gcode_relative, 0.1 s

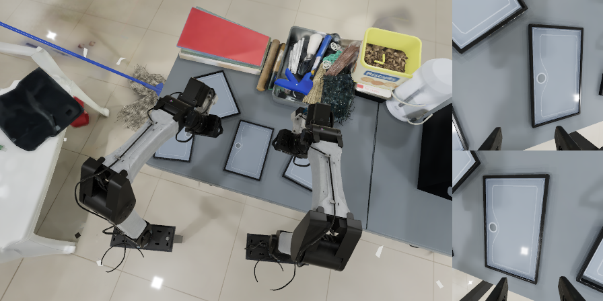R 325 -208 134, 28 32 -91, -11 -93 -36, 48. L 355 19 143, 20 -41 -89, -23 -90 36, 49. Camera 5 -45 902, 35 2 -94, 9 -100 1

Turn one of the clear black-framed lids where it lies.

T1 G91 G1 X3.8 Y2.9 Z-8.6 A1.0 B0.2 C-0.2 S48.2
T2 G91 G1 X1.5 Y-10.6 Z-9.4 A-1.0 B0.7 C-0.9 S48.2
